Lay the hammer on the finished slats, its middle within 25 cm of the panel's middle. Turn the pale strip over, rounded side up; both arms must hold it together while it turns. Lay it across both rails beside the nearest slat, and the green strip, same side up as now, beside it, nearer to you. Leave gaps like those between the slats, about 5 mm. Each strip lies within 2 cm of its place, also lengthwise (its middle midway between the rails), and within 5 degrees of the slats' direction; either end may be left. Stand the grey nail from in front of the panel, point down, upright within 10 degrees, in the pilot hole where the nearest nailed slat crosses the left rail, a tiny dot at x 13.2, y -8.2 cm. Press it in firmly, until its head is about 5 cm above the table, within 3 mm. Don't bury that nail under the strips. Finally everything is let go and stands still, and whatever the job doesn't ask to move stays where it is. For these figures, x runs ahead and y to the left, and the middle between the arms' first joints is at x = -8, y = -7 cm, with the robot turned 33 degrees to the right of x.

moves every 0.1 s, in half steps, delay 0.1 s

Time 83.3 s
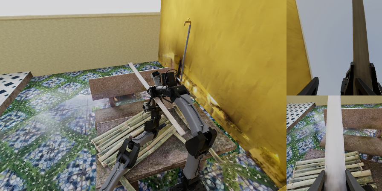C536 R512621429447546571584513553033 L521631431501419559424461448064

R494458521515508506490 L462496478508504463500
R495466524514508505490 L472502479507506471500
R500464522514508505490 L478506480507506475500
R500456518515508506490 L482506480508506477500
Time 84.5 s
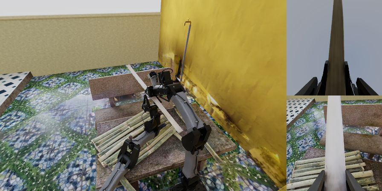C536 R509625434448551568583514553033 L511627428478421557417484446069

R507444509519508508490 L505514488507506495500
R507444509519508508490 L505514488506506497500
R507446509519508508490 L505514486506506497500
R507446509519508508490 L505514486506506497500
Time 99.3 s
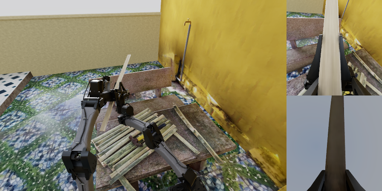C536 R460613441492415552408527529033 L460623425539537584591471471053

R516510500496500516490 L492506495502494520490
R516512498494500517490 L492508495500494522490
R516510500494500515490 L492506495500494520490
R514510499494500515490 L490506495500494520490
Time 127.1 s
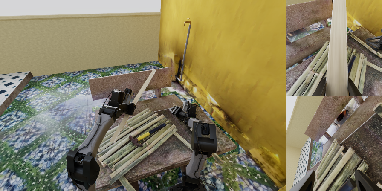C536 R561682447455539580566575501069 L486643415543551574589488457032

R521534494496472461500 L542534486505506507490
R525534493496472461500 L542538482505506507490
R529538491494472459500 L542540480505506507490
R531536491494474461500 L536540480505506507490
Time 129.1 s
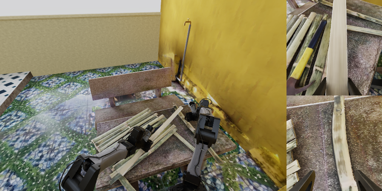C536 R595699445481580557597508521069 L514690382555562555574494433032

R526544446478480484500 L502550458509510507490
R517538452479482488500 L499536472510506505490
R515540449479482490500 L497536474508506505490
R513540449477480492500 L496532477510506503490
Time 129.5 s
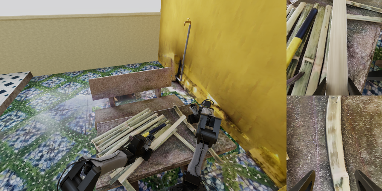C536 R600702441486584552597502524069 L514699374557564552570495429032

R509536453481482494500 L494526481508506505490
R507532456482484496500 L492528481508506505490
R500530460484484498500 L494524483508504505490
R498528462484486498500 L494526481506506505490
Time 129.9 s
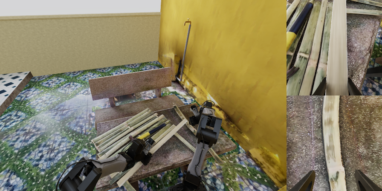C536 R603704438488587548596498527069 L514703370558564551568497427032

R496528463484486500500 L494524483506504505490
R493526467486488503500 L493520487506504505490
R491524469488488503500 L493518489506504503490
R491522471488488503500 L493516489506504505490
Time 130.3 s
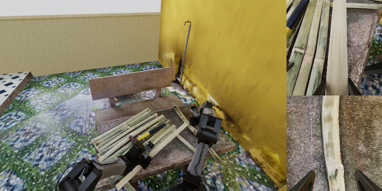C536 R603705437489588547596497528069 L513707367558564550566497425032

R491522471488488503500 L495514491504502504490
R491522471487488505500 L495514491504502504490
R491522471487488505500 L493516491504504504490
R491522473489490505500 L491516493
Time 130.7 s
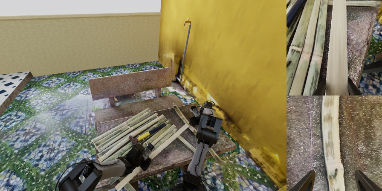C536 R604705437489588546596497528069 L513708365559564549565498424032

R491520473489490505500 L492512495
R489520473489490505500 L494506499
R491520473489490505500 L494506501
R491520473489490505500 L494506499
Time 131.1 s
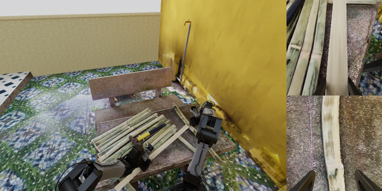C536 R604705437489588546596497528069 L513709364559564549565498424032

R489520473489490505500 L494508499
R489520473489490505500 L494508499
R489520473489490505500 L494508499
R491520473489490505500 L494508499
R491520473489490505500 L494508499
R491520475489490505500 L494508499
R488518479491490505500 L496508500
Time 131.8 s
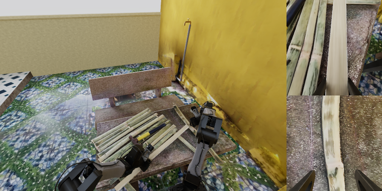C536 R604706436489589545596497529069 L512709364559564549565499424032

R488518481491490505500 L496506500
R488516481491492505500 L498504502
R488516481491492505500 L498504502
R490516481491492505500 L498504502
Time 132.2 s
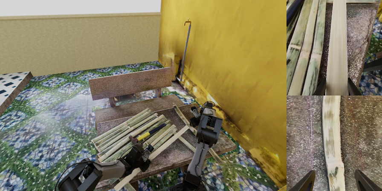C536 R604706436489589545596497529069 L512710364559564549564500423032

R490516483493492505500 L498504502
R490516483494492503500 L498504502
R490516483494492503500 L498504500
R490516483494492503500 L498504500
R490516483494492503500 L498504500
R490516483494492503500
R490514483493492505500
R490514483493494505500
R491512487493496505500
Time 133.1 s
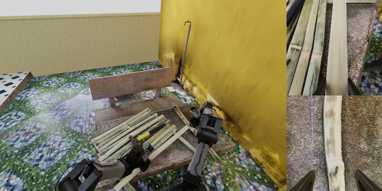C536 R604706435488589544595497532069 L512710364559564550564500423032

R491510491495498506500
R491510493497498506500
R492506495
R492506495
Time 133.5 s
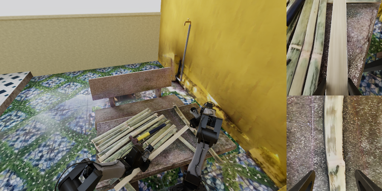C536 R603707434488590542595498532069 L512710364558564550564500424032

R491506493
R491506493
R491506493
R491506493
R491506493
R491506493
R492506495
R494502497
R496500500
R496502500
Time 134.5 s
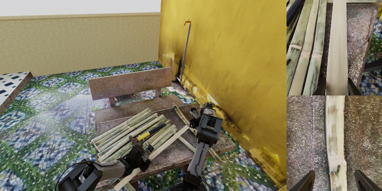C536 R603708434487590542595499533069 L512710364558564550564500424032

R496500500
hold
R493506507 L496504502504498502490
R493510513 L494508501508498505490
R487522531 L488514503515498512490
R483530546 L485516506522500516490
R484530557504498500500 L483518510526498521490
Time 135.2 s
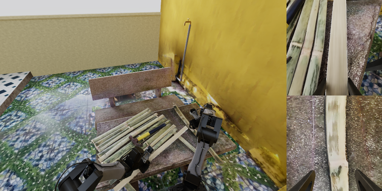C536 R603711434485591539594502533069 L511712364556565552565505424032

R487520565508498497500 L480518514528498523490
R496502558513500495500 L486512515522498516490
R505498549513502495500 L486514515519498514490
R508502539513504495500 L491514513515498510490
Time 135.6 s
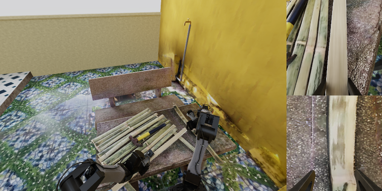C536 R600719437482592536594504535069 L508714364550564559563519425032

R506502537513504495500 L495514510511498507490
R505506533511504495500 L497516508508498505490
R503508528509502495500 L499512508506498503490
R500514522506502497500 L499512508
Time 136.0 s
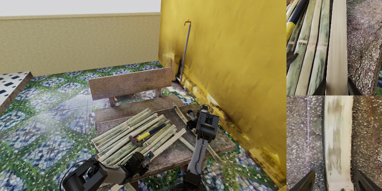C536 R601720440484591538594502534069 L507717365548563562563525426032

R498518518506502497500 L499514506
R498514516506502497500 L500510504
R498512518506502497500 L500510504
R500512520506502497500 L500510504
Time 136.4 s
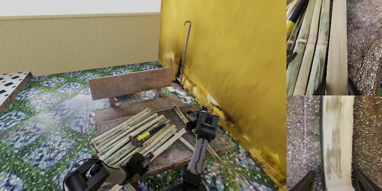C536 R601722440484591539594502534069 L507718365548562562563525427032

R498508518504502498500 L500510504
R498506516 L500510504
R496504516 L500508504
R498500516504502496500 L500506504
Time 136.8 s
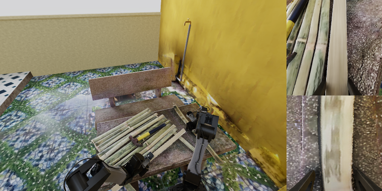C536 R601724440484591539594502534069 L507719365548562563563526427032

R498498516506502497500 L500506504
R498498516506502497500 L500506502
R498498516504502496500 L500504502
R496498516 L500504502
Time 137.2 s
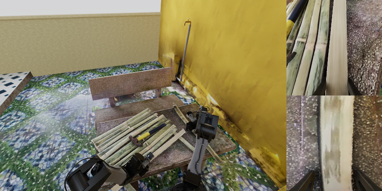C536 R601724440484591539594502534069 L507719365547562563563526427032

R496498516 L500504502
R496498516 L500504502
R496498516 L500504502
R496498516 L500504502
R499498514
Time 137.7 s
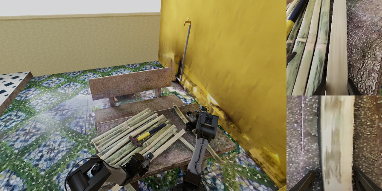C536 R600724441484591539594502534069 L507719365547562563563526427032

R505498511
R509498507
R508498503
R508498503
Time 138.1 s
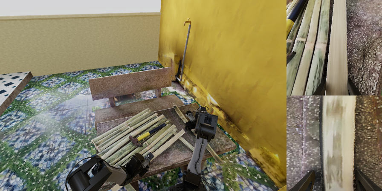C536 R599724442484590540594501534069 L507720365547562563563526427032

R508498503
R508498503
R508498501
R508498501
R508498501
R508498501
R508498501
R506498503
R506498503
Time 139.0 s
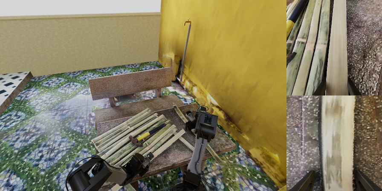C536 R600724442485590540594501534069 L507719365547561563563526427032

R504498502
R504498502
R504498502
R504498502
R504498502
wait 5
R502496502
R502496502
R502496502502500500460 L500502498498500502514
R500496502502500500460 L500502500500500502508
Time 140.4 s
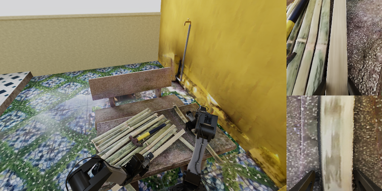C536 R600724442485590540594500534060 L507719365547561563563526427032

R498498502502500502460 L500500500500500500506
R498496502502498502460
R498496502502498502460
R496496502
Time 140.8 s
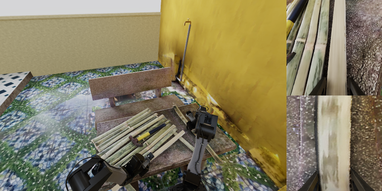C536 R600724442486590541594500534051 L507720365547562563563526427040

R496496502
R496496502
R496496502
R496484502 L500488500
R496472502 L500476500
R496444502 L498450500
R494418499 L500422502
R488398495500496502490 L497404508500500500500
R479386490500494502490 L495402512496498502500
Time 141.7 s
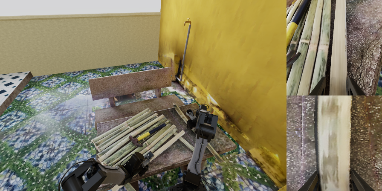C536 R601720443486590540594500534051 L507714365547561563563526427040

R454390475500482500490 L475424509485498506500
R433392465500472498490 L453442509477494512500
R435412467500472498490 L455468503477496512500
R425422464500466498490 L457468491473498509504
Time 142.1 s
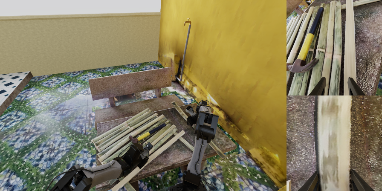C536 R597710442484591538592500539051 L504700369544563564566526430040

R422428460500462498490 L454464483471500507500
R432432461502466498490 L457458485476500503500
R424428456504462498490 L456444481478500502500
R419430449504460500490 L453444471474500501500
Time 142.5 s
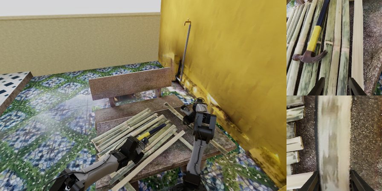C536 R588705439480592533585499553051 L496695370538571559569521430043

R431440450502466502490 L461454472476502501500
R422448441500462502490 L457450465476500499505
R417452433496458504490 L456452457474502499505
R428458436496464504490 L464460462478502498500
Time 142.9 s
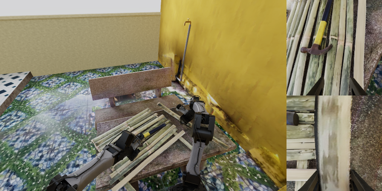C536 R579700436477592531575497566051 L490689369535577554571515431046

R425454432497460506490 L466456460480502496500
R421454425497458506490 L469456454480502496500
R435458431497466506490 L476462461484502496500
R427458426497462506490 L476456459486502495505
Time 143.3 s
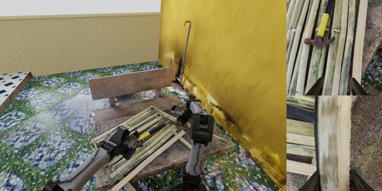C536 R570697430473593524562497579051 L484684366533581548573510432047

R426460418497458506490 L475458455485502494505
R439466427497466506490 L480462462486502495500
R434464419495460508490 L480460462486502495500
R433464414495458508490 L480462458486502495500
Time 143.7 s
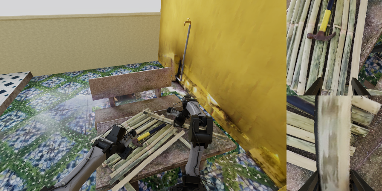C536 R562694424470594519548497588051 L480680363533583545574507433051

R426466400495450508490 L482464460486502495500
R419466391495446508490 L486466462489502493500
R425468388495446508490 L495474469493504493500
R432472386493446507490 L499480474495504493500
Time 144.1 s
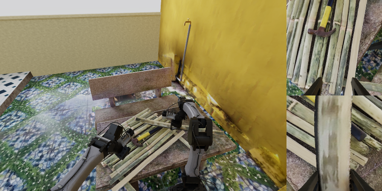C536 R552692415468594512526497596051 L477677360532585542575504434051

R436478383493448509490 L502480478497504494500
R440480381491448509490 L502480480497504494500
R445482377491448509490 L502480482497504494500
R449484378491446509490 L504480482497504494500
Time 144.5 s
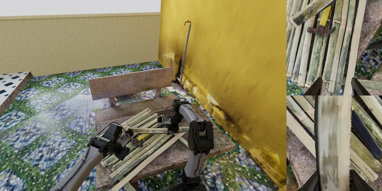C536 R543691404466594502501498600051 L476677359532585541575503434051

R455488375491446509490 L504480484497504494500
R459490373491448511490 L504478484499504494500
R464494369491448511490 L504478484499504494500
R467496370489448511490 L504478484499504494500
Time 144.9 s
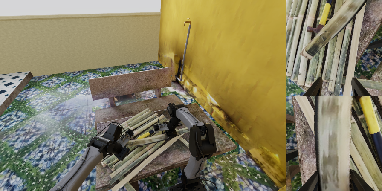C536 R536692391466594493475498597051 L476677359532586541575503434051

R472498368489448511490 L504478484499504494500
R476502369487448511490 L504478484499504494500
R482506367487450511490 L504478484499504494500
R486506370487452511490 L503480488499504494500
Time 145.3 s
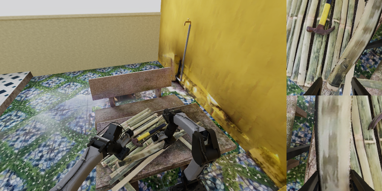C536 R531695377467593483451498587051 L476677358532586540575503434051

R493500397487464509490 L503488490
R497506415487472509490 L500498496
R500516426487478507490
R501514432487484507490
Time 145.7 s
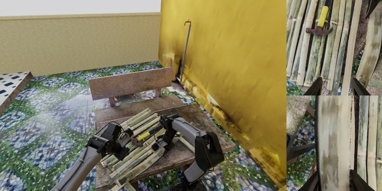C536 R529698366470592476436499577051 L477674357535585540574501433051

R499516450491490507490
R498514466495494510490
R497518470495496508490
R497516470493496507490
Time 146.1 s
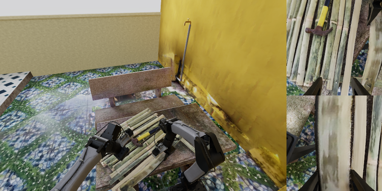C536 R530702362471592473433501574051 L477674357535585540574501433051

R497512472493498507490
R497512472493498507490
R497512470491498507490
R497506470491498507490
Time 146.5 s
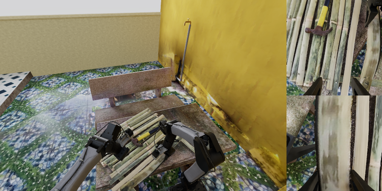C536 R529705362471592474433499574051 L477674357535585540574500433051

R497506470491498507490
R499508470489498505490
R499506468489496505490
R499502468489496505490
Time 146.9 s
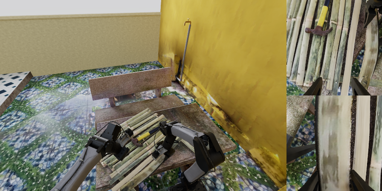C536 R529707363470592475433498574051 L477674357535585540574500433051

R500500466487498505490
R502498466487498505490
R502498464487498505490
R502498464487498505490
R502498464487498505490
R502498466487498505490
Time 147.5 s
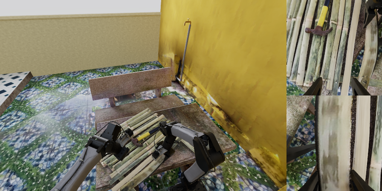C536 R529707363470592475432498574051 L477674357535585540574500433051

R500496466487498505490
R501496470490498503490
R501494474490498503490
R503494474490498503490
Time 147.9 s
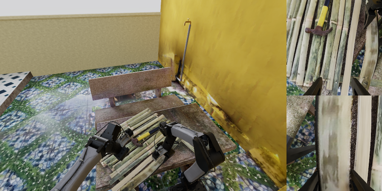C536 R529708362469591474432498573051 L477674357535585540574500433051

R501494474492498503490
R503494474490498501490
R503494474490498501490
R503494474490500501490
R503494474490498501490
R503494474492498501490
R503494474490498501490
R503494474490498501490
R501498474492500501490
R501504474490502501490
R497514474490504501490
R494520477492508501490
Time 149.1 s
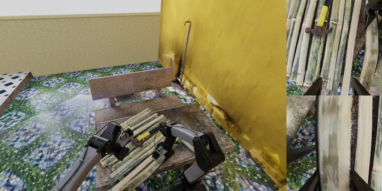C536 R529708361469591473432498573051 L477675357535585539574500433051

R490526479492510503490
R488528483494512503490
R490528485494512503490
R490528485494510503490
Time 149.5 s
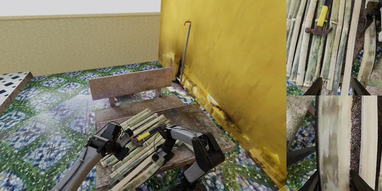C536 R528713360468591474434499575051 L477675357535585539574500433051

R491526487494508503490
R494522485494506503490
R494516485494504503490
R496514485492504503490
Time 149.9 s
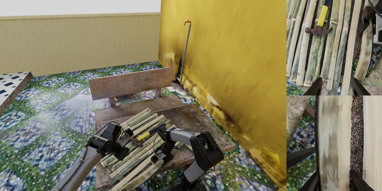C536 R528717360467591475436498577051 L477675357535585539574500433051

R496516483492502501490
R498516482492502501490
R498512482492502501490
R498510482492502501490
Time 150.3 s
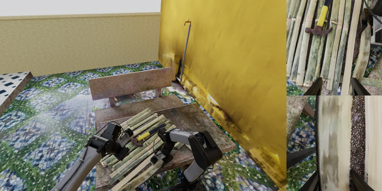C536 R527719361467591475436498577051 L477675357535585539574500433051

R498508482492502501490
R500506482494502501490
R502504484494502501490
R502502484494502499490
